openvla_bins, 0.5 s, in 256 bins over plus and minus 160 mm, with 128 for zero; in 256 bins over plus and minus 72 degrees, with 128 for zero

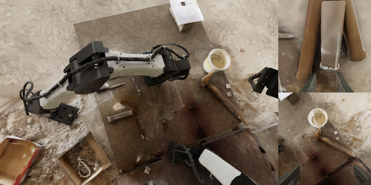R 385 -24 462, 5 -20 98, 94 34 2, 93. L 62 -66 735, -12 4 99, 92 -37 12, 34. Camera 701, 11 -24 -96

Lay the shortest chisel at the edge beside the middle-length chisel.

128 128 128 128 128 128 255 129 131 128 128 128 128 96
